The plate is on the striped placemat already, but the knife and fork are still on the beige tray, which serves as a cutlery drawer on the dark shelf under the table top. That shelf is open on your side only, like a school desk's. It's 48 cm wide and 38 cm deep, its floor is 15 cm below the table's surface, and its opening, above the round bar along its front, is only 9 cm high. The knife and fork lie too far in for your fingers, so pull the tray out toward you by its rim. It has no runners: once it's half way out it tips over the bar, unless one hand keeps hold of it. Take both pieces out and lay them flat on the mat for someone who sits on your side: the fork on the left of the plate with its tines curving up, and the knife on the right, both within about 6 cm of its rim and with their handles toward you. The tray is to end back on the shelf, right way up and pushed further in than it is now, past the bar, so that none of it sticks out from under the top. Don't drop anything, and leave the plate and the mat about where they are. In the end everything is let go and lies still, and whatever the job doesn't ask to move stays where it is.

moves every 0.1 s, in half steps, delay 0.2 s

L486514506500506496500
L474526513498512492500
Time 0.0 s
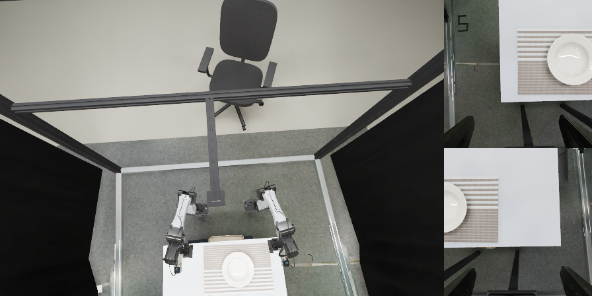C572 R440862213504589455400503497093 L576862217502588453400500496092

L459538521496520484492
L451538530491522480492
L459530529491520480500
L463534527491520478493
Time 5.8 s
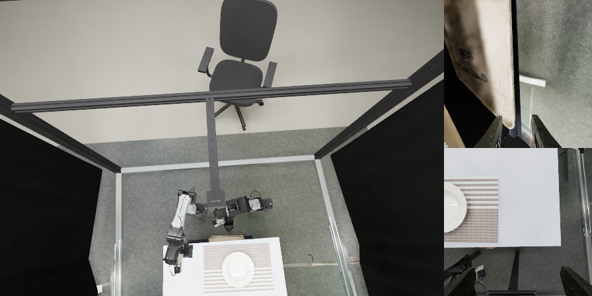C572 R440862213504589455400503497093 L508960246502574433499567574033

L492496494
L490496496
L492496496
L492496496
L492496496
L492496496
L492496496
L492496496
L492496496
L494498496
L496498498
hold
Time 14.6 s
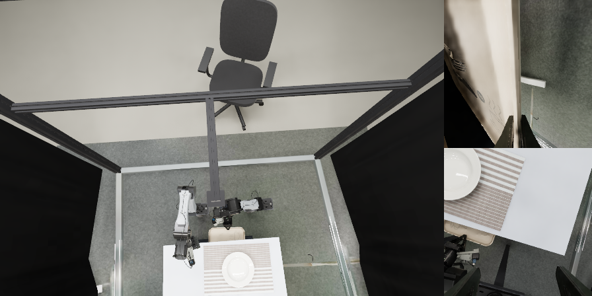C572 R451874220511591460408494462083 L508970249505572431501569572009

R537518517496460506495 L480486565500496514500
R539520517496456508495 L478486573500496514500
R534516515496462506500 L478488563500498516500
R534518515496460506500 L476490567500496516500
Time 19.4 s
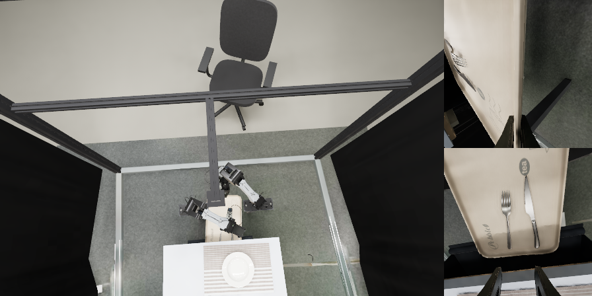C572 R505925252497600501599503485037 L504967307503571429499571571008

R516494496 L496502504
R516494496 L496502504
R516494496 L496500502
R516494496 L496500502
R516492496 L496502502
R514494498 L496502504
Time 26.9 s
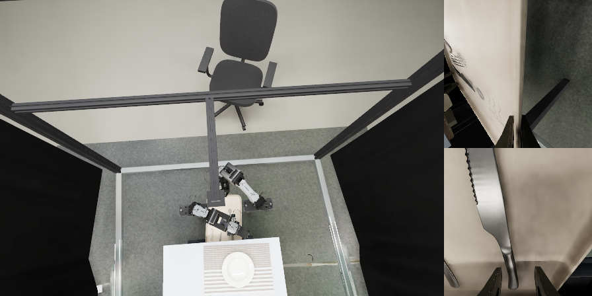C572 R517966242500599487600500502037 L504968307503571430498570571008

R466528505504504508500
R470520503504504506500
R470514503504504506500
R470512505504502506500
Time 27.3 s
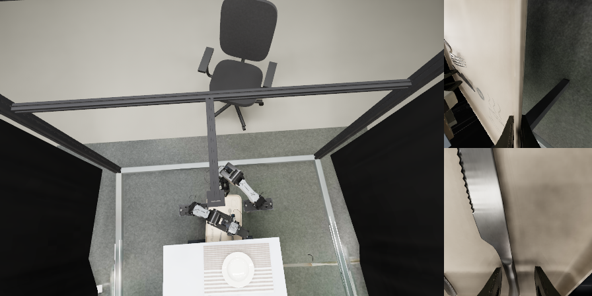C572 R517969242500599487600501502037 L504968307503571430498570571008

R470510505504502506500
R470510505504502508500
R470510505504504508500
R470510505504504506500
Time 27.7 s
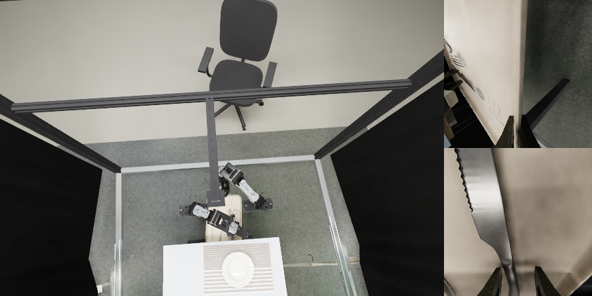C572 R517969241500599487600501503037 L504968307503571430498570571008

R472510505504504506500
R470510505504504508500
R470510505504504508500
R472510505502504506500
R472510505502504506500
R470510505504504506500
R470510505504504506500
R470512505504504508500
R470512505504504508500
R470510505504504506500
R470510505504504506500
R470512507504504508500
R470510505504504506500
R470510505504504506500
R470510505504504506500
R470510505504504508500
R470510505504504508500
R472510505504504506500
R474510505502504506500
R472510507504504506494
R472510507504504506494
R472510507504502506488
R472510507504502506488
R472510507502502508488
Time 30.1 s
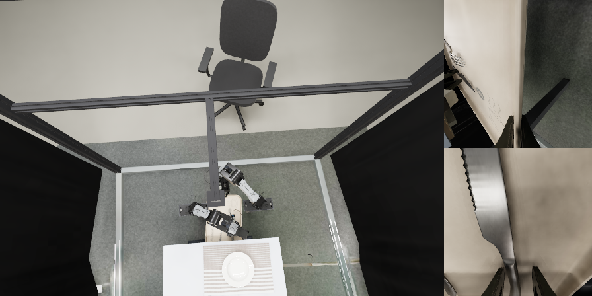C572 R517969241500599487600501502029 L504968307504571430498570571008

R472510507502502508488
R474510507504502506490
R474510509504502506492
R472510509504502508495
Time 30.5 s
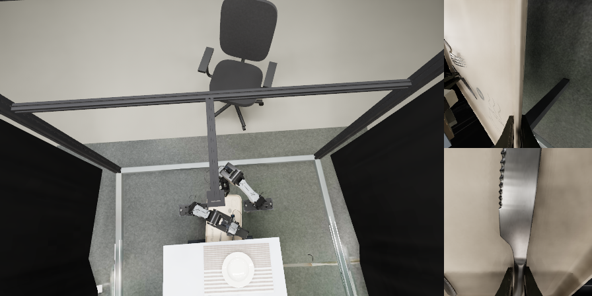C572 R517969241500599487600501502014 L504968307504571430498570571008

R472510509504502508495
R474510509504502506504
R476510507504502506500
R474510509504502506500
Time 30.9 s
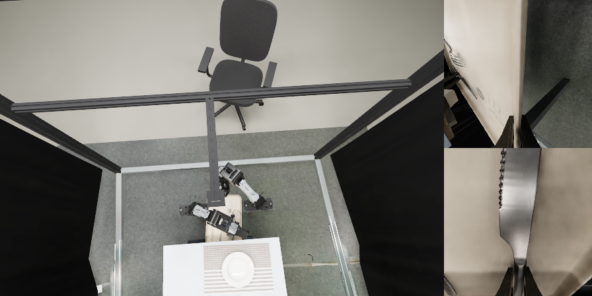C572 R517969241500599487600501502013 L504968307504571430498570571008

R474510507504502506500
R472510507504502508500
R472510507504502508500
R474510507502502506500
R476510507502502506500
R472510509504502508500
R472510509504502508500
R474510509504502506500
R476510507504502506500
R474510509504502506500
R474510509504502506500
R472510507504502508500
R472510507504502508500
R474510507502502506500
R474510507502502506500
R472510509504502508500
R472510509504502508500
R474510509504502506500
R476510507504502506500
R474510509504502506500
R474510509504502506500
R464496513504502508500
R459484517504502508500
R447466526502508506500
R443450530502514504500
R447444530500530498500
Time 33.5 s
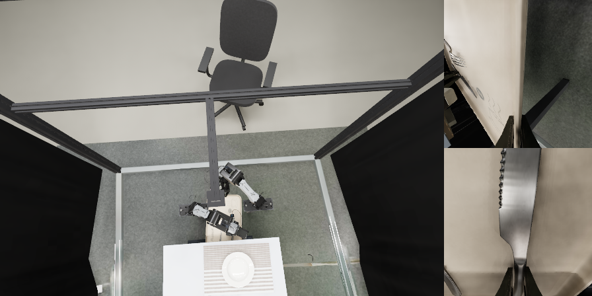C572 R512968243497599488600504502013 L504968307504571430497570571008

R451446530498546496500
R443456534498556498500
R441460538500560498500
R443454536498560496500
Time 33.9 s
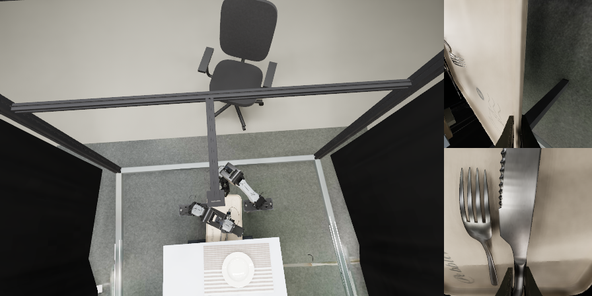C572 R503961248494599489599504487013 L504968307503571430497570571008

R445446534498562496500
R461414523498560496500
R472386515498558496500
R490366502496554492500
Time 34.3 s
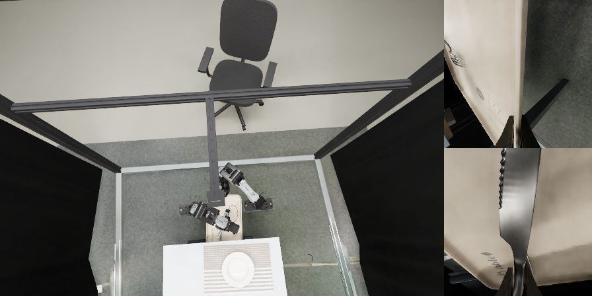C572 R493952253489599492592507460013 L504968307504571430497570571008

R510356490492552486500
R513374478492556484500
R507394468494560486500
R503426460496562488500
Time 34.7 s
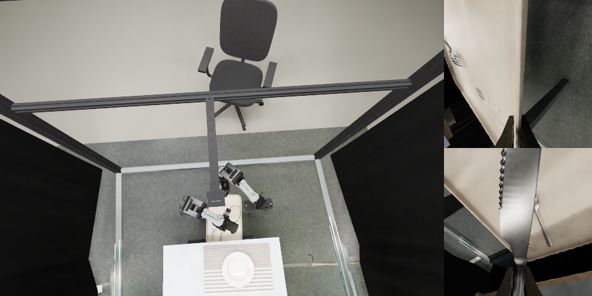C572 R490931254486599493580507440013 L504968307504572430497570572008

R503448456496562488500
R503466454498560488500
R503478454500560490500
R501486456502560492500
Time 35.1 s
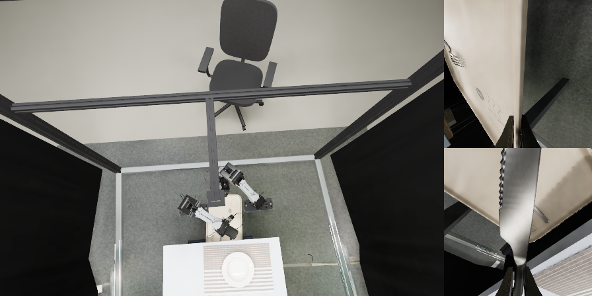C572 R490922246488599493559502419013 L504968307504572430498570572008

R499490458502560494500
R499490460502560494500
R501488458502560492500
R501488460502560492500
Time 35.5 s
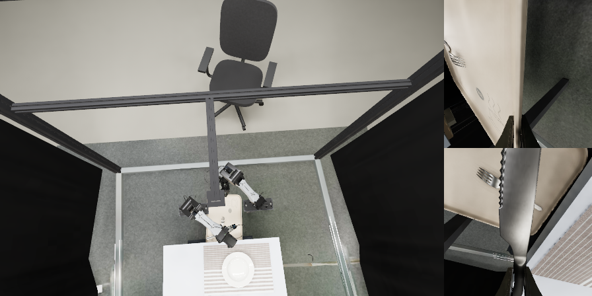C572 R490921238489599496534500406013 L504968307504572430498570572008

R501488460502560492500
R503488462502560492500
R503490462502560492500
R503490462502562492500
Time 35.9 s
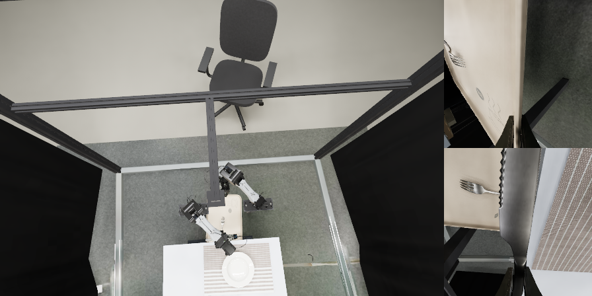C572 R489920231490600498507499400013 L504968307504572430498570572008

R501490462502562492500
R501488462502562492500
R501488462502562492500
R503488460502562492500
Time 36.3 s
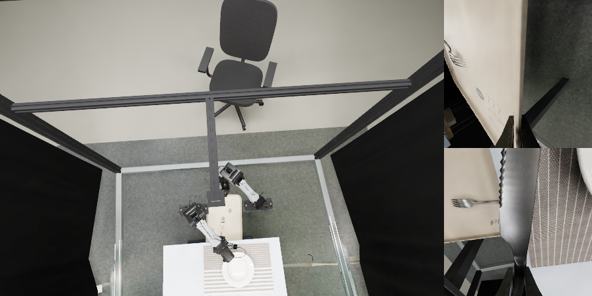C572 R489920224493600500479499402013 L504968307504572430498570572008

R501488462502562492500
R501488460502562492500
R501488460502562492500
R503490458500564492500
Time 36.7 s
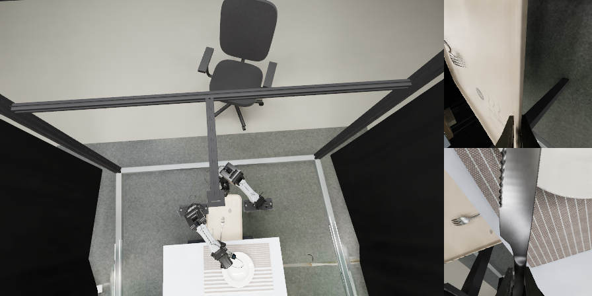C572 R489920217495600502453499412013 L504968307504572430498570572008

R501490460502564492500
R501488458502564492500
R501488456502564492500
R501488456500564492500
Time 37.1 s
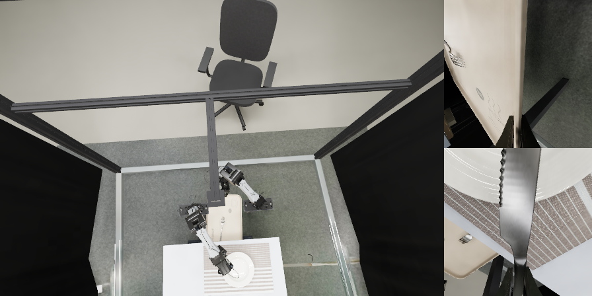C572 R488919210498600502430500429013 L504968307504572430498570572008

R501488456502562492500
R501488454502562492500
R500488450502564492500
R500492450502564492500
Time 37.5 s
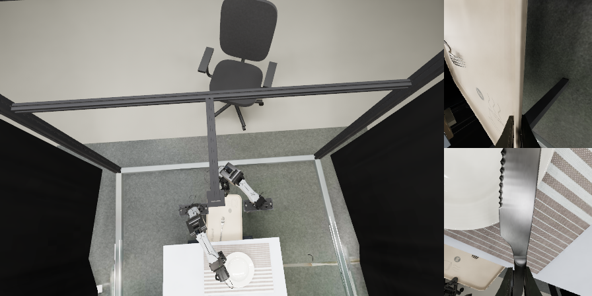C572 R488919202501600501413501451013 L504968307504572430498570572008

R498494448502564494500
R497520454510556498500
R495542462516548502500
R495542476516536502500
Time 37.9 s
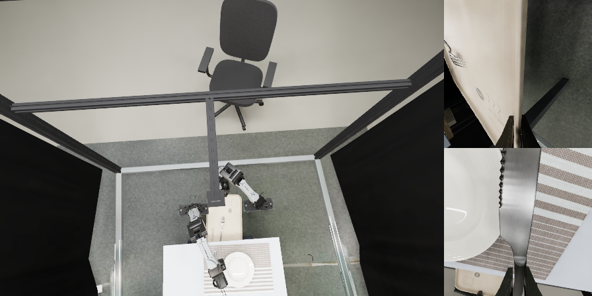C572 R488919194502600501403502474013 L504968307504572430498570572008

R496540490514524502500
R500528494510516502500
R500526494510512502500
R498526496510510502500
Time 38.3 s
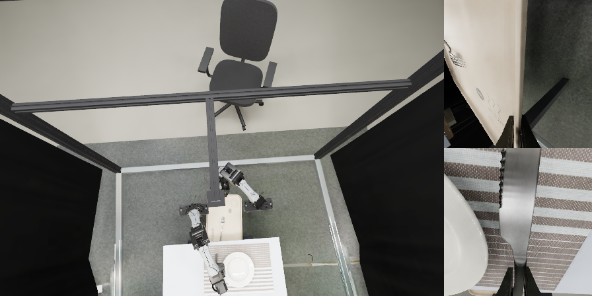C572 R488928191500600509401501489013 L504968307504572430498570572008

R498522498510508500500
R498508498506508500500
R498504498504508498500
R498504500504508500500
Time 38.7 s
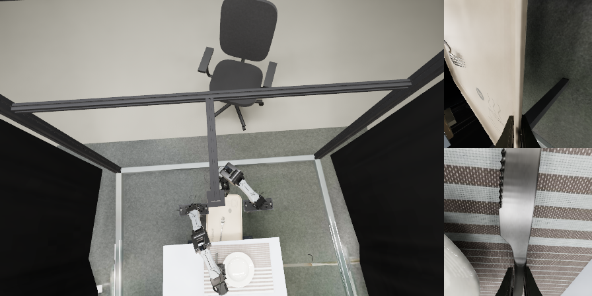C572 R488934190498599514401499490013 L504968307504572430498570572008

R498508502506508500500
R496512502506508500500
R496512502506506500500
R498504502504506500500
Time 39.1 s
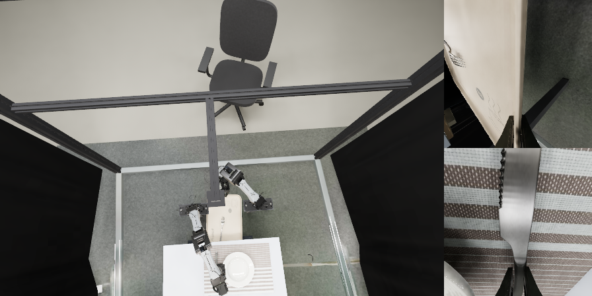C572 R487936191497599516400499490013 L504968307504572430498570572008

R498500500504506498500
R498500500502506498500
R498498500502506498500
R498498500502506500515
R498498500502506500515
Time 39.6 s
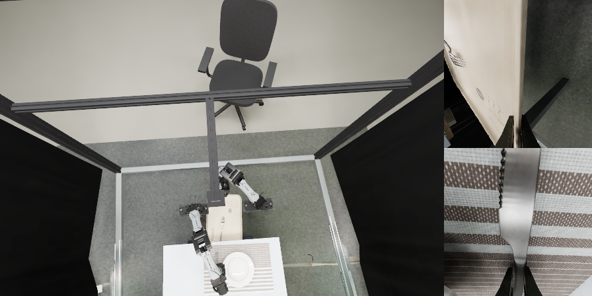C572 R487936191497598517400499490013 L504968307504572430498570572008

R498498500502506498509
R498498500502506498500
R498500500502506500500
R498498500502506500500
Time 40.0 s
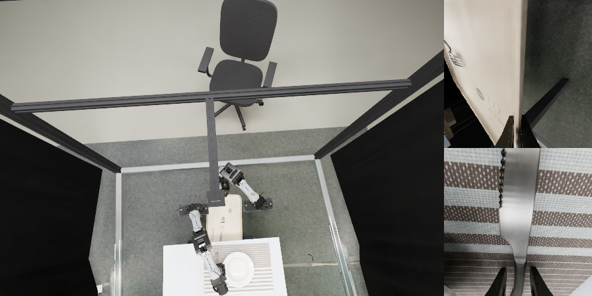C572 R487936191497598517400499490027 L504968307504572430498570572008

R500480496498506496500
R502462492492506494500
R506428490484500491500
R510394490474494487500
R510398508476478485505
R509424532484464489505
R508466552494454494500
R510488560498446498500
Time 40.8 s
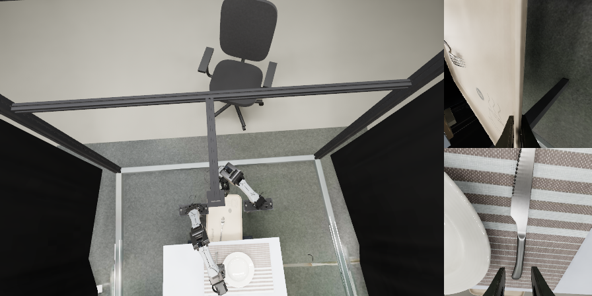C572 R488924191501600506401502483032 L504968307504572430498570572008

R510488558498444498500
R510478550496442496500
R509476546494442496500
R507478546494442496500
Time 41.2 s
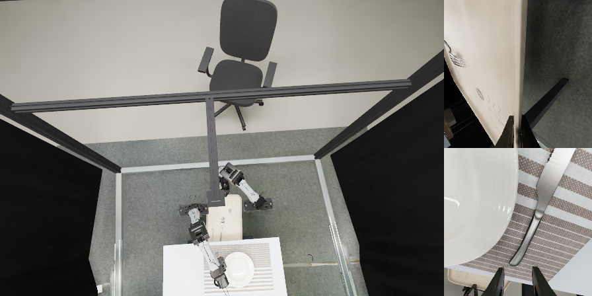C572 R489925200500600509409504458032 L504968307504572430498570572008

R505480548494442496500
R503482546494442496500
R503482544494442498500
R503482544494442498500
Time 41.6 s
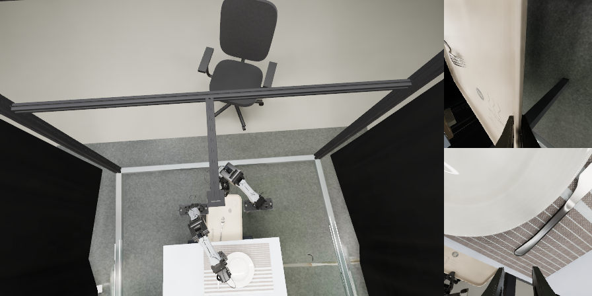C572 R490924207500600508425505434032 L504968307504572430498570572008

R503484544494442498500
R503484544494442498500
R503484544494442498500
R503486542494442498500
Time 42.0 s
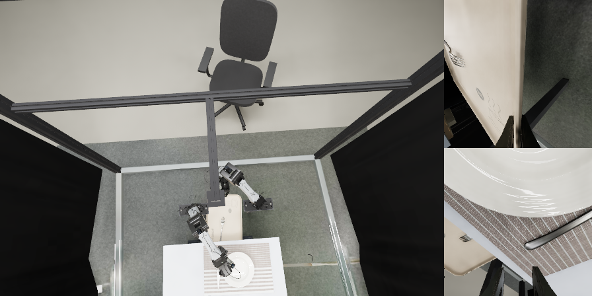C572 R491923213498600507447505415032 L504968307504572430498570572008

R501486542496442498500
R501488542496442498500
R501488544496442498500
R501488544494442498500
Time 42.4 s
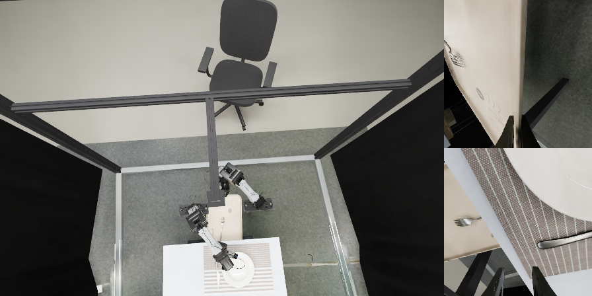C572 R492923219497600506473505404032 L504968307504572430498570572008

R501488544494442498500
R501490544496442498500
R501490546496442498500
R501492546496444498500
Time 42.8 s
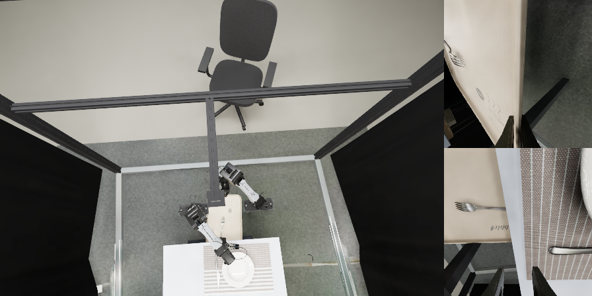C572 R493923226497600504502504400032 L504968307504572430498570572008

R501490548496444498500
R501492548496444498500
R501492548496444498500
R501494548496444498500
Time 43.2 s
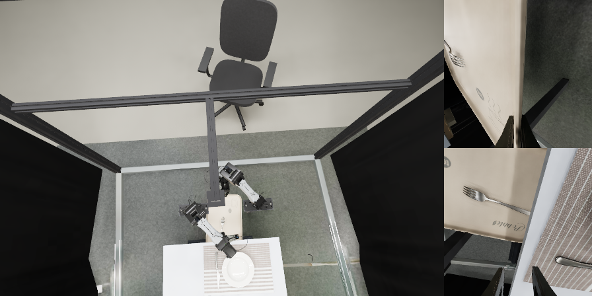C572 R494922232496600502530503405032 L504968307504572430498570572008

R499500546498444500505
R499508546498444500505
R499520542498444500500
R497528540498444500500
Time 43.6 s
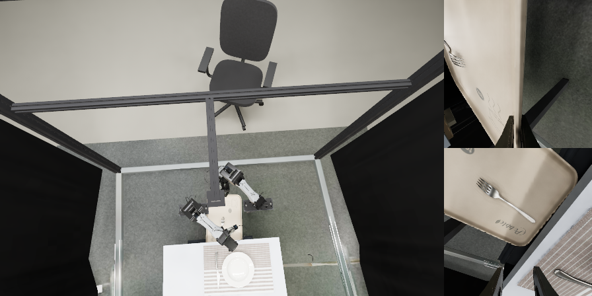C572 R495923239496600500556502417036 L504968307504572430498570572008

R495540536498444500500
R493550532498444500500
R491564524498444502500
R489576520500444504500
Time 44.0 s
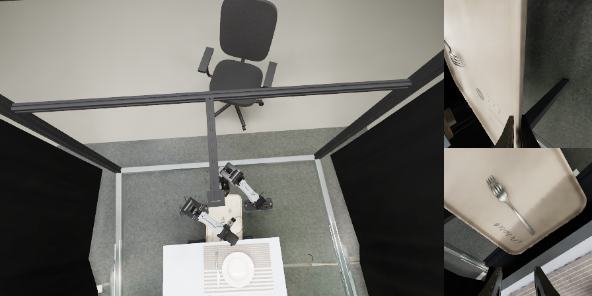C572 R497930244498600498577500436036 L504968307504572430498570572008

R485562518502458508500
R479566519502460510500
R486564510500462506500
R482568513502464508500
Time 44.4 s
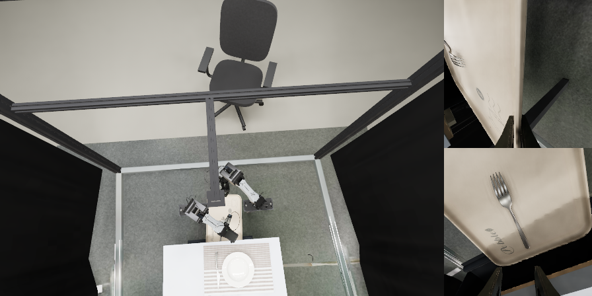C572 R497940245500600496590498456036 L504968307504572430498570572008

R479546517504472510500
R480538515502476508500
R486534510500478504500
R484538512502480506500
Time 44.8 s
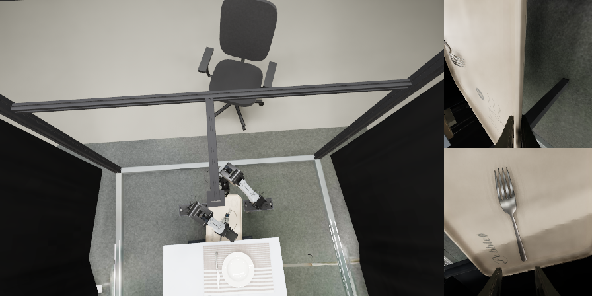C572 R497948245499600496595499469036 L504968307504572430498570572008

R482534515504482508500
R484528512502486506500
R484524512502488504500
R484522512502488504500
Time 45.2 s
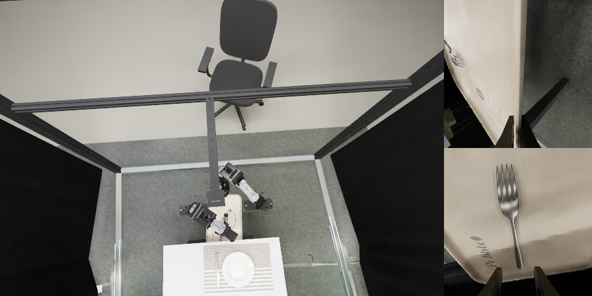C572 R497953245499600496597500477036 L504968307504572430498570572008

R484522512502488506500
R484522512502488506500
R484518512502492506500
R484512512502494504500
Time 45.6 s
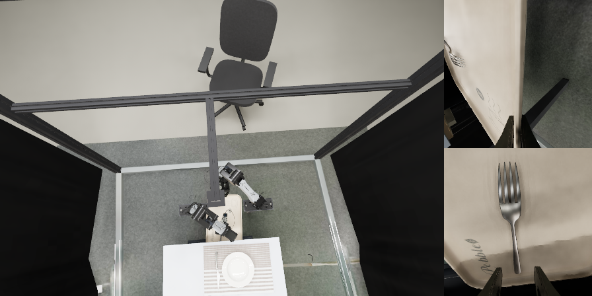C572 R497956245499600495598500482036 L504968307504572430498570572008

R484508512
R484506512
R486504512
R486504510
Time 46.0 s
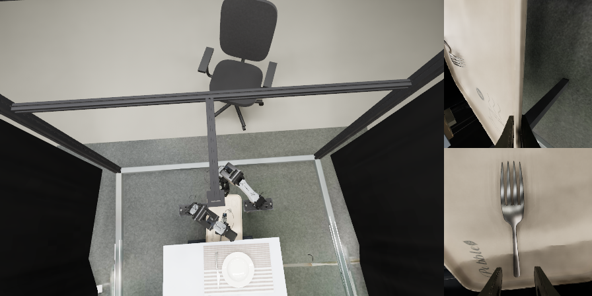C572 R497957245499600495599500484036 L504968307504572430498570572008

R488504510
R488504510
R488504510
R488504510
R488504510
R490502508
R494500506
R496500502
hold
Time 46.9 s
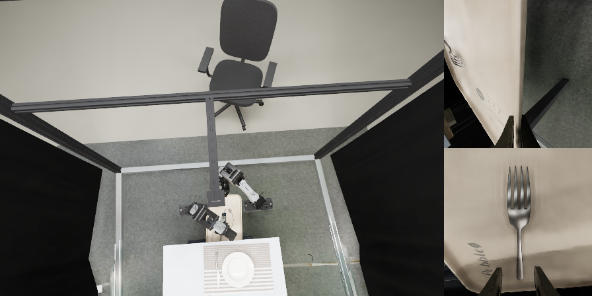C572 R496958246498600496599501485036 L504968307504572430498570572008

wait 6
R502516496
R502530490
R496530494
R488532498504500506500
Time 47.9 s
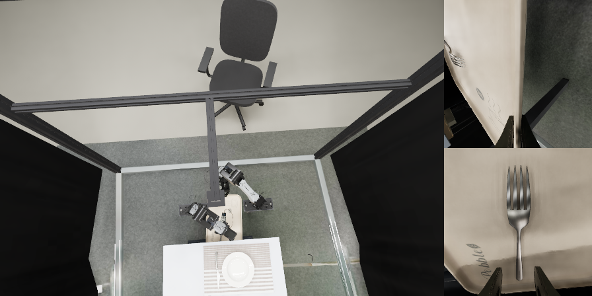C572 R497960245500600495599499486036 L504968307504572430498570572008

R490530496
R490532496
R492528496
R490520498502500504500
